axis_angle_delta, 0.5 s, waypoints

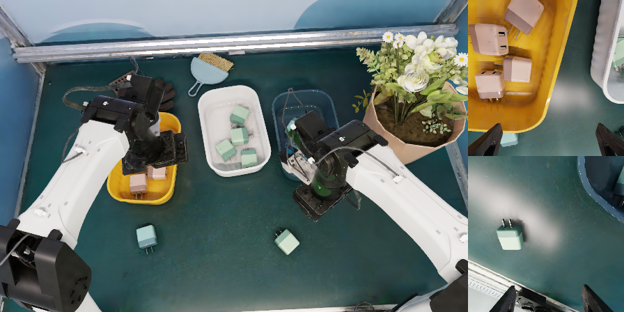R 248 -152 138, -11 0 -99, 59 -80 -6, 63. L 361 177 135, 7 -11 -99, 11 -99 12, 92. Camera 73 20 847, 38 0 -92, -5 -100 -2

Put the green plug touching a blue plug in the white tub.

right position: -5.6 5.1 -5.6; rotation: 0.06 -0.92 0.39 5.7; gripper: 6.4
left position: -2.6 15.1 0.3; rotation: 0.89 -0.41 -0.18 6.5; gripper: 9.3
